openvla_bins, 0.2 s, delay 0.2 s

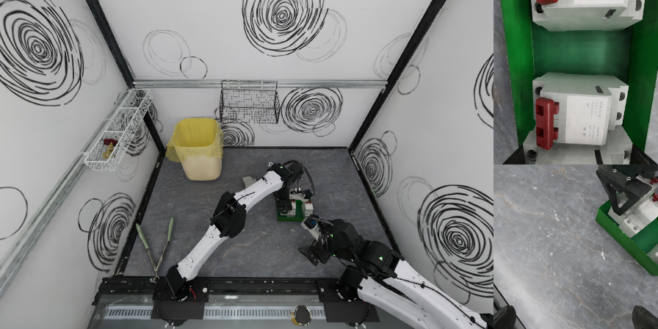R 228 280 743, -47 14 87, 70 -54 46, 90. L 171 183 929, 19 63 76, -5 78 -63, 72. Camera 888, 0 -65 -76

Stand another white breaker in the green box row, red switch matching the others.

128 128 128 128 128 128 247 128 129 129 129 128 128 85
